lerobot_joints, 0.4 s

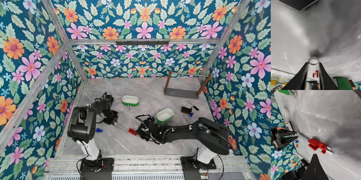R joints 63 97 42 11 1 90, 188 63 50, 33 62 -71, -33 -63 -70, 0. L joints -8 102 59 -52 14 -70, 266 225 27, -12 -22 -97, 88 -47 0, 26. Camera -114 71 888, 63 0 -78, -2 -100 -1
{"right_j1.pos": 63.4, "right_j2.pos": 96.9, "right_j3.pos": 42.1, "right_j4.pos": 10.6, "right_j5.pos": 1.4, "right_j6.pos": 90.4, "right_grip.pos": 0, "left_j1.pos": -8.0, "left_j2.pos": 102.0, "left_j3.pos": 59.1, "left_j4.pos": -51.9, "left_j5.pos": 14.2, "left_j6.pos": -69.8, "left_grip.pos": 28}

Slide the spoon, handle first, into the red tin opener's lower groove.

{"right_j1.pos": 63.4, "right_j2.pos": 96.9, "right_j3.pos": 42.1, "right_j4.pos": 10.6, "right_j5.pos": 1.4, "right_j6.pos": 90.4, "right_grip.pos": 0, "left_j1.pos": -8.9, "left_j2.pos": 102.7, "left_j3.pos": 59.0, "left_j4.pos": -51.0, "left_j5.pos": 14.8, "left_j6.pos": -71.4, "left_grip.pos": 0}
